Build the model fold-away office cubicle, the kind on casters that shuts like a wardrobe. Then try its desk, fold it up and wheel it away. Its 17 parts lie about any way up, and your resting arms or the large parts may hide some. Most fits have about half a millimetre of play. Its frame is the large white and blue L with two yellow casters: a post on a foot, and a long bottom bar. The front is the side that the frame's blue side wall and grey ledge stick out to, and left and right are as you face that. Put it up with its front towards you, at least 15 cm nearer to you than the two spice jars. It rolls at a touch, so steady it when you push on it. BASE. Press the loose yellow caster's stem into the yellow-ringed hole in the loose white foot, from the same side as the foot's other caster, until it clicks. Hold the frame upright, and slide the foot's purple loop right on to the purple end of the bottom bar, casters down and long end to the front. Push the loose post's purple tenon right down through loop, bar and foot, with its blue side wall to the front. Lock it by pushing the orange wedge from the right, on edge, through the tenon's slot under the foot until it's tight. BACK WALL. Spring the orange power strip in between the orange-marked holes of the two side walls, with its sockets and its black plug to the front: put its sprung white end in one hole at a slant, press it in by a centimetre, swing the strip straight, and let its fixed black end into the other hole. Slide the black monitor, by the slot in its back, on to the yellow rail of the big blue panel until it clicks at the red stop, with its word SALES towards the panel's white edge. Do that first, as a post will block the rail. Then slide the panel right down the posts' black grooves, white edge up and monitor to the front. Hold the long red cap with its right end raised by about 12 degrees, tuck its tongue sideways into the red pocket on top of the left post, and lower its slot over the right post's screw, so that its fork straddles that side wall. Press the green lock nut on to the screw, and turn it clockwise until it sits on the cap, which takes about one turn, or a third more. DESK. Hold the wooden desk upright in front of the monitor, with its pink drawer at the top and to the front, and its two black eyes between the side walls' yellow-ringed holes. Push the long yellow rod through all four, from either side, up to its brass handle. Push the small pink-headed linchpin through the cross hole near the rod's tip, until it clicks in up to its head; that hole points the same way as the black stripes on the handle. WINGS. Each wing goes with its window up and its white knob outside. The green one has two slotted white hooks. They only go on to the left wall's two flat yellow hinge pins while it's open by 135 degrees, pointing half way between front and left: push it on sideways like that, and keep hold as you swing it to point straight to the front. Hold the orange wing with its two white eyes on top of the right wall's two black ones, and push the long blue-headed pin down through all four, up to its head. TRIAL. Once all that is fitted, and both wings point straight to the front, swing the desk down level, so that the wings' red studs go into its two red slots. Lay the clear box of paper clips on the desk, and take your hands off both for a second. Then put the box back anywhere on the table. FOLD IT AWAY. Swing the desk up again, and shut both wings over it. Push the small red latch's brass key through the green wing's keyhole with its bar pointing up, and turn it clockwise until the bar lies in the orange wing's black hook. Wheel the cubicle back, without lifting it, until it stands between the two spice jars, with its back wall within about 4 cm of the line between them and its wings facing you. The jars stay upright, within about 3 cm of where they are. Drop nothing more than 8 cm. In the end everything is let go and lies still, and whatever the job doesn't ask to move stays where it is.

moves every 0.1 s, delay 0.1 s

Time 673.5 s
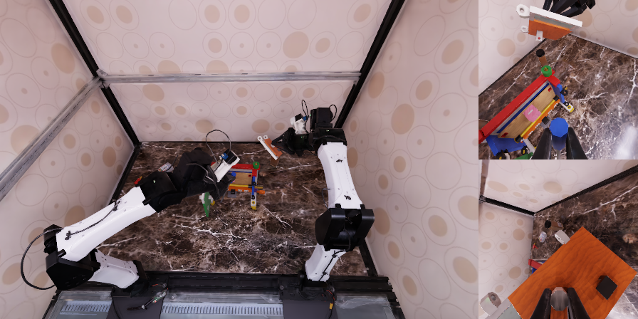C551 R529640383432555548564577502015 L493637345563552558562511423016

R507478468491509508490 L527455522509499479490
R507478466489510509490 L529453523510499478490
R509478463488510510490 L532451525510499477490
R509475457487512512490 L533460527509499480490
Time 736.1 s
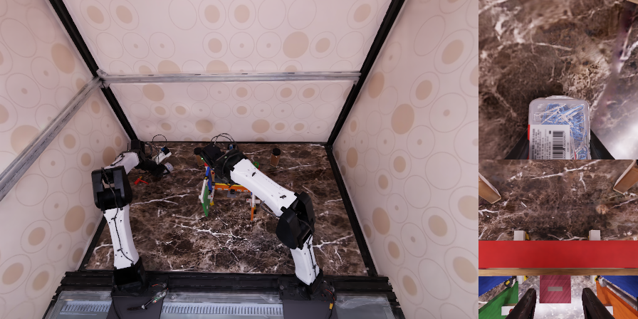C551 R486673368504586551600500491045 L395720411536585539575499433049

R498512502 L500484500
R498512501 L500481501
R498511500 L500479502
R498511500 L499476503
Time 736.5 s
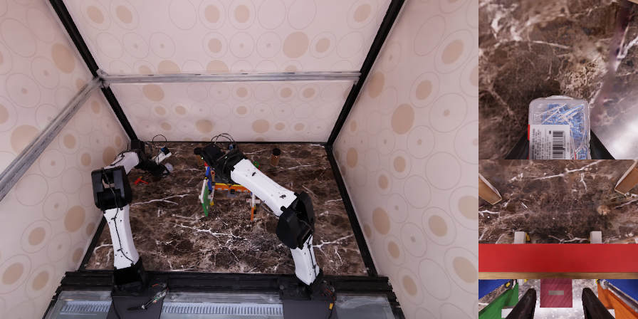C551 R486673369504586551600501491045 L395719410537585538575497433049

R498511499 L499473504503500501490
R498509499 L499472505503500501490
R498506500 L499475504503500501490
R498504500 L499479503503500501490
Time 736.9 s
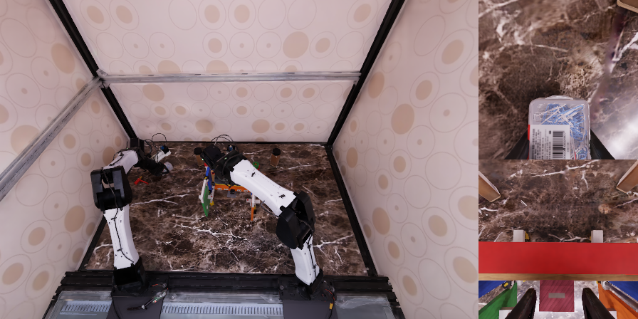C551 R486675368504586550600500492045 L395716410536585538575498433049

R499503500 L499483502
R500503500 L499484502503500501490
L498484503503500501490
L499484503503500501490
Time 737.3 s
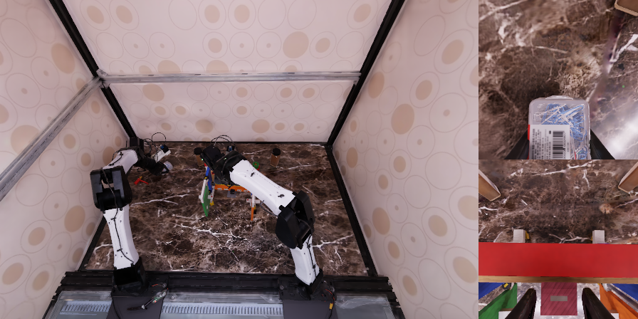C551 R486676369504587550600500492045 L395715410537585537575497433049

L499486503503500501490
L499490503
L499496502
hold
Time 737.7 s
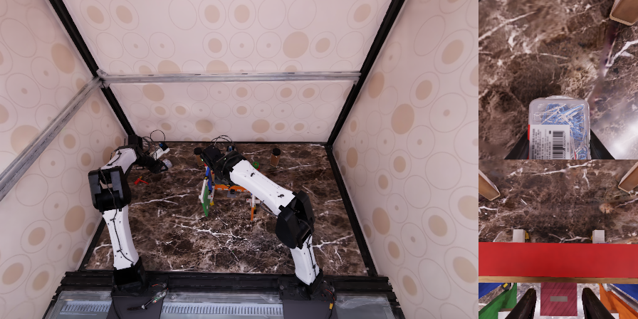C551 R486676369504587550600500492045 L395711411536584540575500433049

L500503500
L499503500
L499503500
L500503500
L500503499
L500504499
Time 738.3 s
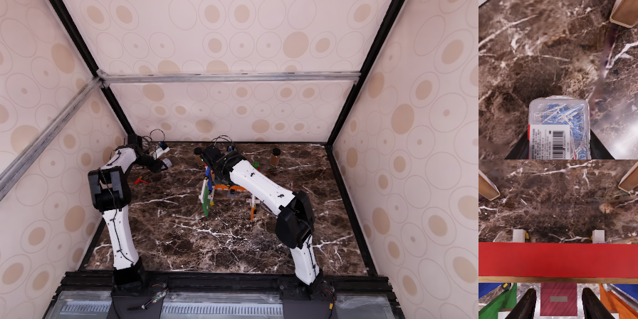C551 R486676369504587550600500492045 L395711411536584540575500433049

L500504499
L500504499
L500504499
L500504499
L500504499
L500504499
L499503499
L500503499
L500504499
R500499500500500500495 L500503499
R500499500500500500495 L499503499
R500499500500500500495 L500503499
R500499500500500501495 L500503499
R500499500500500500495 L500503499
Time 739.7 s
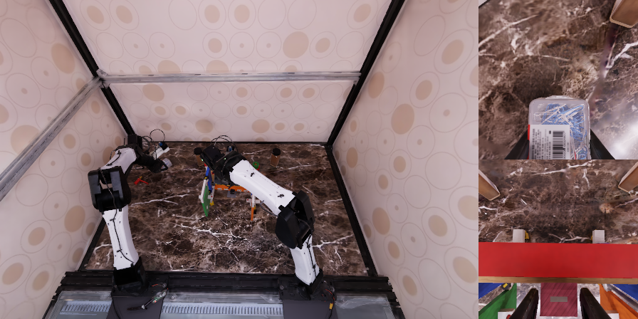C551 R486676369504587550600500492039 L395711411536584540575500433049

R500499500500500500495 L500503499
R500499500500500500495 L500503499
R500499500500500500495 L500502500
R500499500500500500495
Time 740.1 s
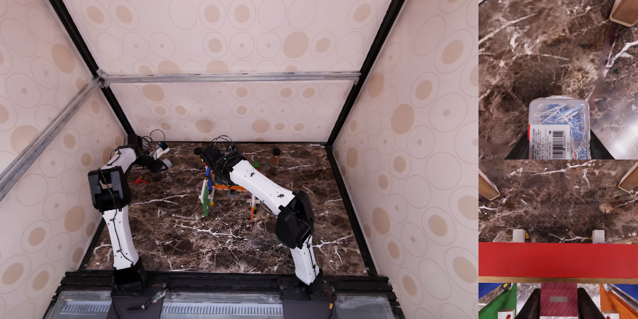C551 R486676369504587550600500492032 L395711411536584540575500433049

R500499500500500500495
R500499500500500500495
R501499500500500500495
R501499500500500500495
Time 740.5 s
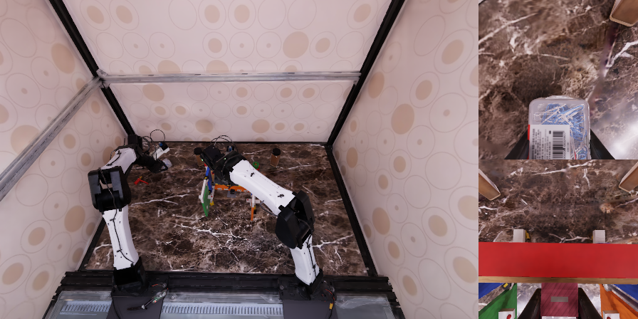C551 R486676369504587550600500492030 L395711411536584540575500433049

R501499500500500500509
hold
hold
hold
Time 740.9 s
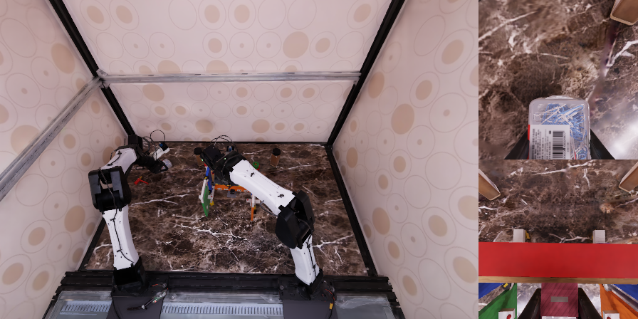C551 R486676369504587550600500492030 L395712410536585540575499433049

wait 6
R500500495508500500500
R499501490516501499500
R499503487523501498500
R497503488526502499500
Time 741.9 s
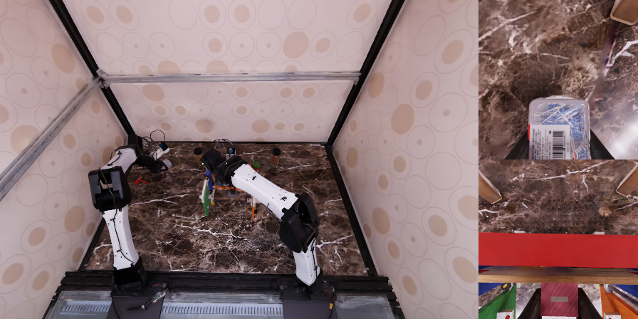C551 R487676366505580559600500493030 L395712410536585540575499433049

R496504489528502499500
R496504489528502499500
R496505490528502499500
R496506490528502499500
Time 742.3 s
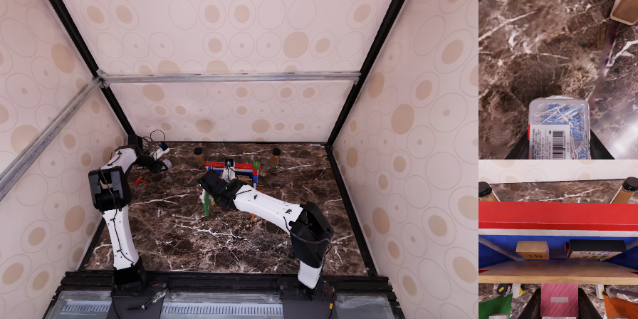C551 R486678362507562579600500492030 L395712410536585540575499433049

R497507490528501499500
R497508491528501499500
R497510490526501499500
R497510490525501500500
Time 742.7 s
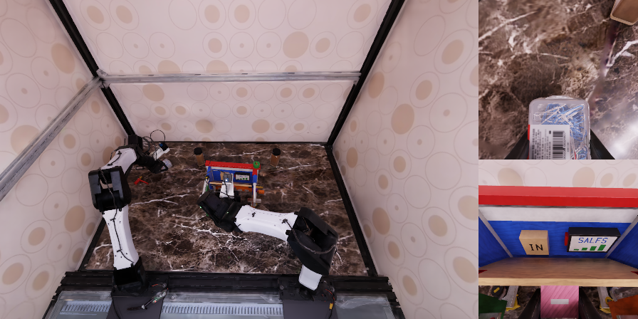C551 R486683358508539592600499492030 L395712410536585540575499433049

R497513490517501500500
R496516490511501500500
R497516493506501501500
R497519492504500501500
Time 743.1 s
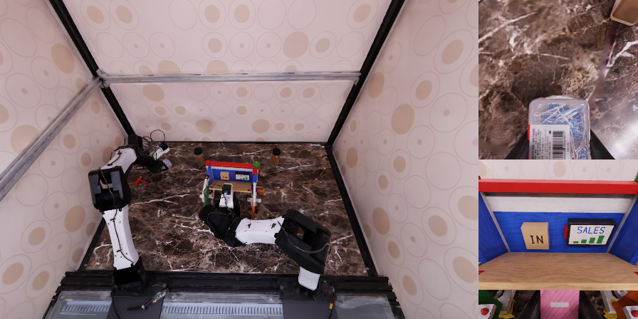C551 R485687356509526596600500491030 L395712411536584540575500433049

R498520492
R499516493
R499512495
R499511495
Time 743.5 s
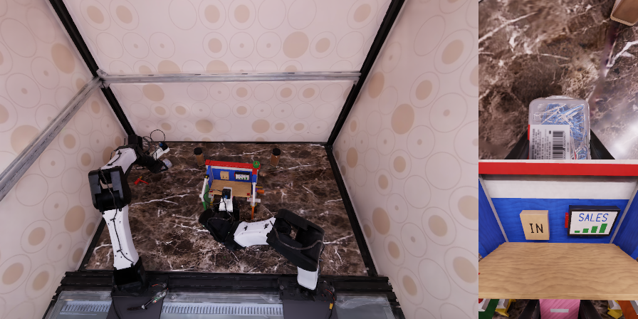C551 R485691356509525596600500491030 L395712411536584540575500433049

R500513495
R500514495
R500515495
R500514496
